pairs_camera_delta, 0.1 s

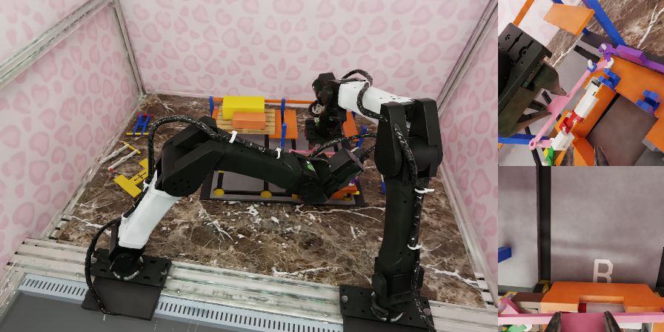R 205 -59 938, -10 49 87, 100 6 8, 31. L 210 0 840, 30 -26 92, 56 83 5, 16. Camera 746, 0 -67 -74

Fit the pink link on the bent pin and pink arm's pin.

R: position x=+0 y=+1 z=+0 rotation rx=+0.0 ry=+0.8 rz=-0.4 grip=-31 | L: position x=+0 y=+0 z=+0 grip=-1
